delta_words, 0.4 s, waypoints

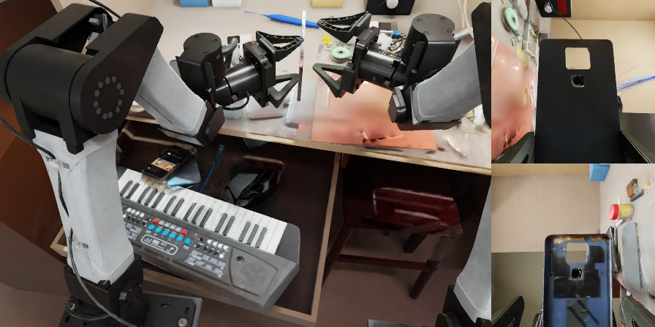R 109 403 544, -79 1 61, 0 100 -2, 92. L 59 407 517, 88 2 48, 1 -100 2, 78. Camera 560, -6 81 58, 100 8 0

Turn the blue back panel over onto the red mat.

R left 26 down 4 away 5 tipaway 0 L right 0 tipaway 0 close 11
